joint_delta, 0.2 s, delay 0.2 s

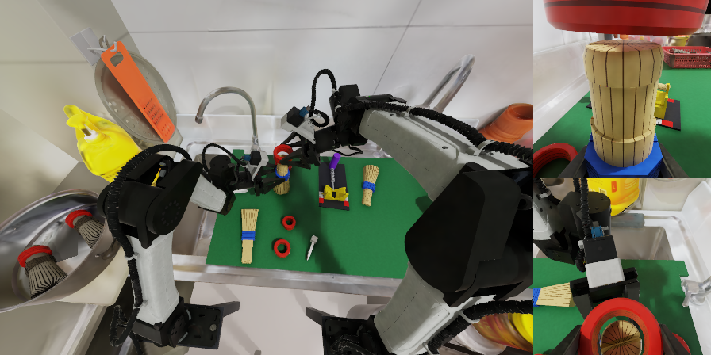R joints 9 115 100 -57 -59 -71, 405 -18 194, 2 87 -49, 100 -1 3, 55. L joints -12 126 50 74 63 1, 403 -7 94, 26 -96 -2, -96 -26 1, 47. Camera 78 -2 556, 55 7 -83, 7 -100 -3

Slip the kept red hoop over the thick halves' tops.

R499502501504504499459 L500500500500500500453
